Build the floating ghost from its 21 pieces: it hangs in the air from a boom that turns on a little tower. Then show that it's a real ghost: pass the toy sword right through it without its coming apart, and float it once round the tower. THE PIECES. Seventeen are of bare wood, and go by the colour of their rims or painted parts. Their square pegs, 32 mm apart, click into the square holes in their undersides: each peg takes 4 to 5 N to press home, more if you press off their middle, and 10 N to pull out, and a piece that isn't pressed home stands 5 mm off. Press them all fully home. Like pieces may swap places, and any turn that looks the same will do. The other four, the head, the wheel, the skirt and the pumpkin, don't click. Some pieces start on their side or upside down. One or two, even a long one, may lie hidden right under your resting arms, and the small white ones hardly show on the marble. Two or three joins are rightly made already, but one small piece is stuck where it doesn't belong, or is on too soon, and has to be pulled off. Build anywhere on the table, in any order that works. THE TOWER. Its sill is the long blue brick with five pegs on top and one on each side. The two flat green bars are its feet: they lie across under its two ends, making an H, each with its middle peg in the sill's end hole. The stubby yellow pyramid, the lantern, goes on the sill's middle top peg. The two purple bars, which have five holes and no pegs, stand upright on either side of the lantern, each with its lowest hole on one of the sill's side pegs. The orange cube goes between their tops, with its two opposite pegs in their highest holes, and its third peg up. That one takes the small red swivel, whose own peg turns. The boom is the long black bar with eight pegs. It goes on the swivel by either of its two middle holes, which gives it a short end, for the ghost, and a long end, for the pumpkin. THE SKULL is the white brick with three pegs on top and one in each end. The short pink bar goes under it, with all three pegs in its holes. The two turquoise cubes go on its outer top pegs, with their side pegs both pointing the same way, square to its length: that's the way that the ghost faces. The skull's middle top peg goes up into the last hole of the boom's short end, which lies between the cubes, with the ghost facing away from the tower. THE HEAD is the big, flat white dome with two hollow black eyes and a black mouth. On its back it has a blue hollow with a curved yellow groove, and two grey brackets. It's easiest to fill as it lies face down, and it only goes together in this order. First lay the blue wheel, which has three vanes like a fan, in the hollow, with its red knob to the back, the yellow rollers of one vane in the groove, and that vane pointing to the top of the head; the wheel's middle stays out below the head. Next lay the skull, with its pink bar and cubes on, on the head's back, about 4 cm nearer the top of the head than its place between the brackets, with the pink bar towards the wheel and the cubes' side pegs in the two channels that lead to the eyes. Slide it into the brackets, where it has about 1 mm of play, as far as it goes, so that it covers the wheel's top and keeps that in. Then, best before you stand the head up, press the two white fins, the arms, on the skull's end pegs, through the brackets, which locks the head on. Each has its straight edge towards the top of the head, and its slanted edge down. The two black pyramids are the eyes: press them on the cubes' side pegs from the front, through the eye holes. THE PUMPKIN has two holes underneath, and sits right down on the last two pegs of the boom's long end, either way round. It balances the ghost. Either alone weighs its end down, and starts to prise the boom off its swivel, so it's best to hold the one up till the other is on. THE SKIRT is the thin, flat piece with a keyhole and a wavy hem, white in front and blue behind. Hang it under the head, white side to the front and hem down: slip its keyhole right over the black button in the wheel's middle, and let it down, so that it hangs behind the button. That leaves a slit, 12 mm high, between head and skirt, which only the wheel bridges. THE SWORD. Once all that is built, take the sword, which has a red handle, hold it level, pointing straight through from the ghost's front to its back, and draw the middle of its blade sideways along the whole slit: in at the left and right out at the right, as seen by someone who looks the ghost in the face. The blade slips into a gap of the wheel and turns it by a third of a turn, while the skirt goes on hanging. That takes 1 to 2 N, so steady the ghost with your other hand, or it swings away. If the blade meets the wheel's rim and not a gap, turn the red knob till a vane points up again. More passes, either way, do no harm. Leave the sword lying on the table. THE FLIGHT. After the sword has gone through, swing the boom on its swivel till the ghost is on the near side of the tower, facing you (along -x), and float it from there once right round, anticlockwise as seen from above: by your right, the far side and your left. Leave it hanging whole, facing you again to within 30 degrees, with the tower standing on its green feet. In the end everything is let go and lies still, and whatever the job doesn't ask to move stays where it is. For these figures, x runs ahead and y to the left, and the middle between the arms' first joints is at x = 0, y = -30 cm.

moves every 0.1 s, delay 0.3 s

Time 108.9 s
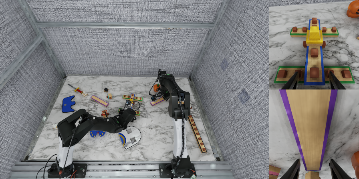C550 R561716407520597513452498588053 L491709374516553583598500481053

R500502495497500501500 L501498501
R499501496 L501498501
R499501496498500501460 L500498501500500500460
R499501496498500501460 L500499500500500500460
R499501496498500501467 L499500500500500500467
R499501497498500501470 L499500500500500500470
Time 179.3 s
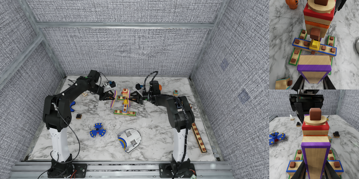C550 R491688387403521509509500600030 L466688387573568507513496401031

L515475501507502491490
L516477500507502492490
L516480498506502493490
L515478498506503493490
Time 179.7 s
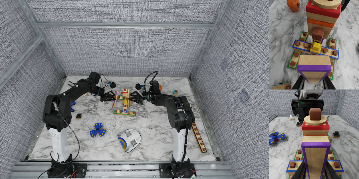C550 R491688387403521509509500600030 L467690388576564508514496401031

L515477499506503493490
L514478499506502493490
L513478499505502494490
L512478498505502494490
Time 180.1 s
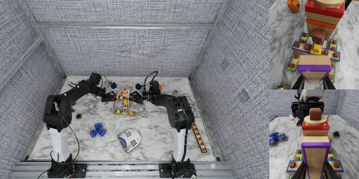C550 R491688387403521509509500600030 L469691388577563509514497401031

L511476499506503494490
L509476499506502494490
L509476499505502494490
L509477499505503494490
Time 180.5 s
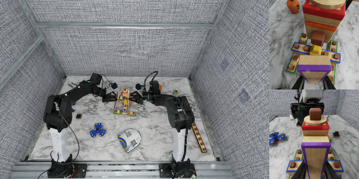C550 R491688387403521509509500600030 L470692388577563509514497401031

L509476499505503494490
L509476499505503494490
L509476499505502494490
L509476499505502494490
L509476499505503494490
L509476499505503494490
L509476499505503494490
L509476499505503494490
L509476499505503494490
L509476499505503494490
L509476499505503494490
L509476499505503494490
L508477499505502495490
L507479500505502496490
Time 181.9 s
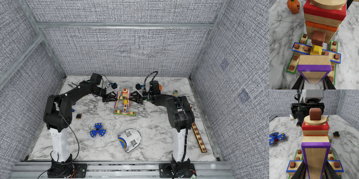C550 R491688387403521509509500600030 L470692388577563509514497401031

L504481501505501497490
L502486502504500498490
L502489503504500498490
L502489502503500498490
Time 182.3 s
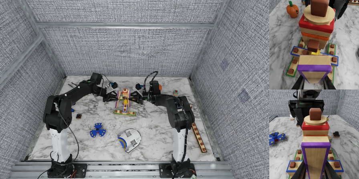C550 R491688387403521509509500600030 L472689387579560509512498401031

L501489502503500499490
L501490501
L501490501
L502490501
